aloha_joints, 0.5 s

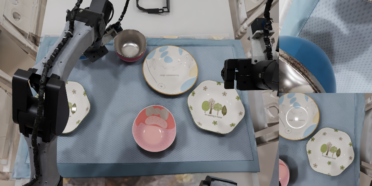R joints -12 76 98 -84 -7 -12, 274 -267 310, 48 2 -88, 3 -100 0, 93. L joints -16 124 107 -62 -16 37, 458 143 99, 25 21 -94, -74 -58 -33, 7. Camera -1 0 850, 38 -3 -92, -1 -100 3
[-0.282, 2.157, 1.869, -1.090, -0.271, 0.644, 0.08, -0.204, 1.328, 1.704, -1.460, -0.118, -0.211, 1.00]

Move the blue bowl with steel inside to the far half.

[-0.317, 2.219, 1.980, -1.117, -0.259, 0.730, 0.00, -0.204, 1.328, 1.704, -1.460, -0.118, -0.211, 1.00]
